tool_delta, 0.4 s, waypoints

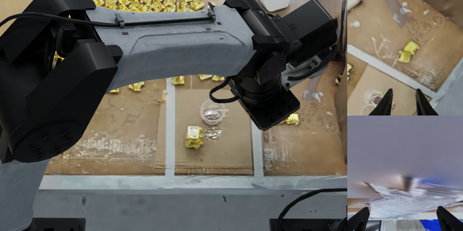R 530 480 216, 3 56 83, 100 -4 -1, 94. L 143 655 319, 24 97 9, 49 -4 -87, 34. Camera 721, -1 90 43, 100 1 0

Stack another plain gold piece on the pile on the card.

R500500500500500500501 L529500532501508515501
